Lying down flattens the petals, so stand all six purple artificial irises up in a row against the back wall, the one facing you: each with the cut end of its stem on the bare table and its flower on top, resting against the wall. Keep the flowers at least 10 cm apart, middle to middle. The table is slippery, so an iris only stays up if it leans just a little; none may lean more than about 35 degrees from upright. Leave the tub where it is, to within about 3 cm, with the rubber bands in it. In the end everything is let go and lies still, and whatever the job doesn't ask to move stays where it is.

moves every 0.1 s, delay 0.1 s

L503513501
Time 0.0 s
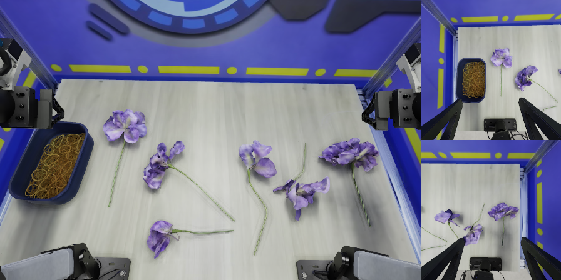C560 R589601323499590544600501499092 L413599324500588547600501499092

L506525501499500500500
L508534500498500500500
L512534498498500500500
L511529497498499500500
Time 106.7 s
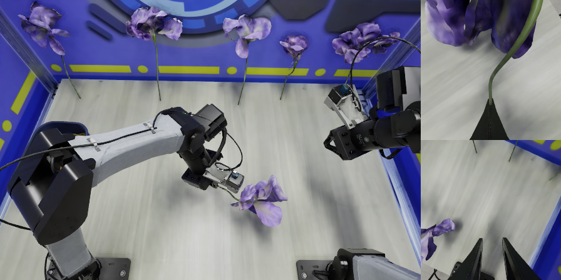C560 R571627322483591538592500540033 L501659307536590475448497415000

L474496524505488495500
L475497521505486495500
L477499521505484493500
L473498522505480491500
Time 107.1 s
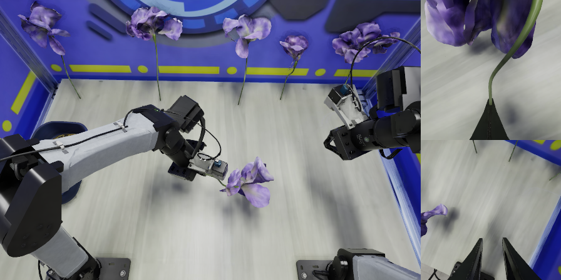C560 R571627322483591538592500540033 L493657314545588488459509409000

L470496525505478490500
L470497523503478490500
L471498522503478490500
L471499522503478490500
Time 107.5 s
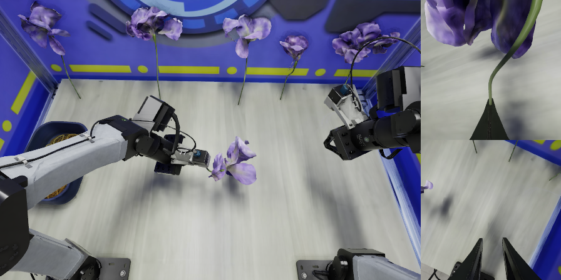C560 R571627322483591538592500540033 L484656322557582508481522404000

L471499521502478490500
L470499521502478490500
L470499521502477489500
L470500522502477489500
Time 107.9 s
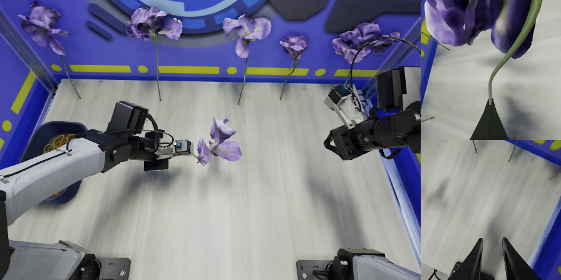C560 R571627322483591538592500540033 L476654330563573528505532405000

L470500522502477489500
L470500522502477489500
L469500522502477488500
L469501523502477488500
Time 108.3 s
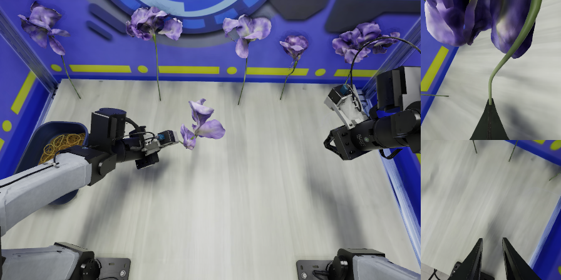C560 R571627322483591538592500540033 L467652337563561548530539413000

L468502523502476488500
L467503524501476488500
L465506525500475489500
L463510527499474489500
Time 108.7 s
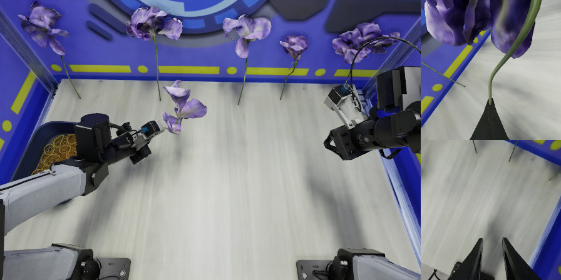C560 R571627322483591538592500540033 L460648344560545567552542426000

L463515527498473489500
L461517528498473488500
L460516528499472488500
L459517529499472487500
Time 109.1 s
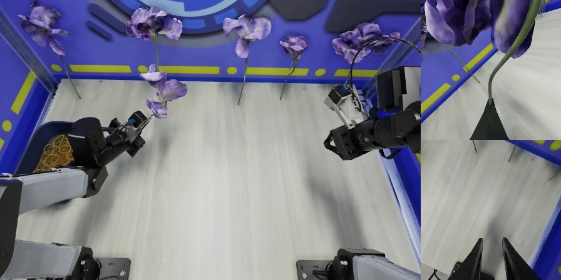C560 R571627322483591538592500540033 L452647352549531581571540442000

L459516529499472487500
L458517530499472487500
L457515531500471487500
L457513534502471486500
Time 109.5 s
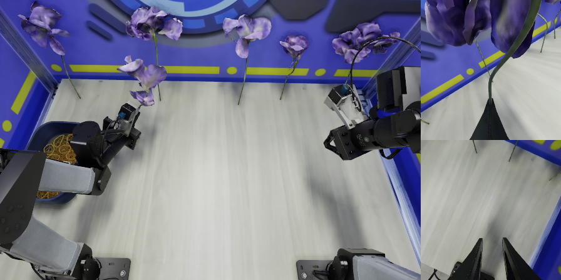C560 R571627322483591538592500540033 L444648360535520592586533460000

L456508539504470486500
L455506543505471486500
L455506545505471487500
L461506535503476489500
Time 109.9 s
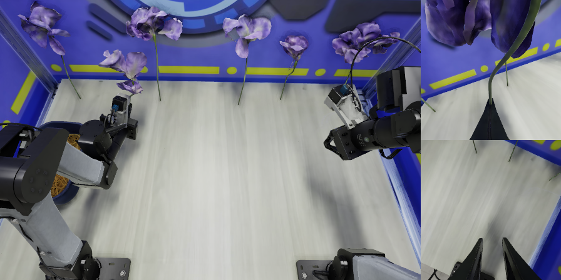C560 R571627322483591538592500540033 L436649370516511598596523482000

L462507535503480491500
L462506535503482493500
L462508537503484494500
L469508527501487495500
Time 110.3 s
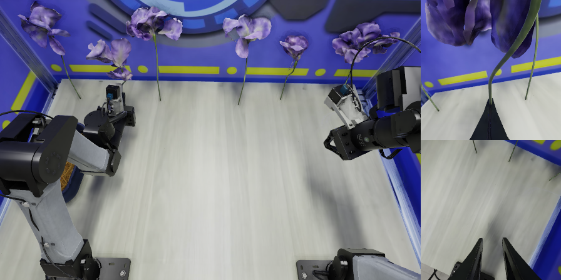C560 R571627322483591538592500540033 L429649381502506600599516497000

L474511523500489496500
L477512521499491497500
L477513521499492498500
L477513518499492498500
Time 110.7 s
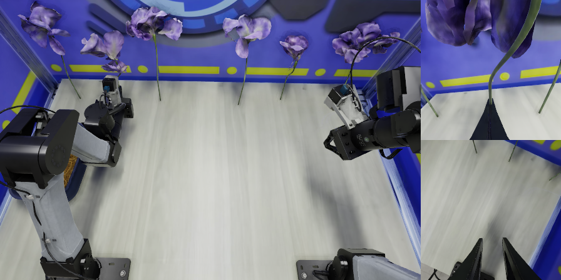C560 R571627322483591538592500540033 L425649387498505600599513502000

L480513516499493499500
L483513514498494499500
L484514514498494499500
L484513514499494499500
